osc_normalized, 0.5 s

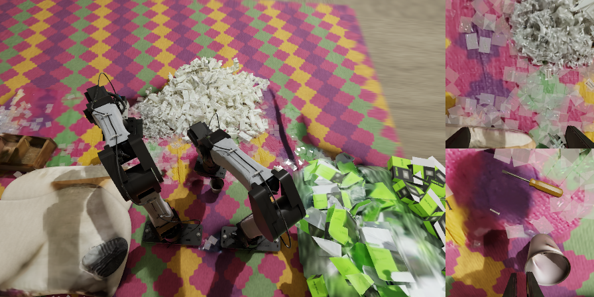R 192 20 92, 9 7 -99, -16 -98 -8, 11. L 309 329 131, 31 4 -95, 17 -99 2, 88. Camera -179 -30 907, 51 1 -86, 7 -100 2

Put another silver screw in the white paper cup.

[0.205, 0.314, -0.069, -0.030, 0.018, 0.109, 0.78, 0.000, 0.000, 0.000, 0.000, 0.000, 0.000, -0.91]
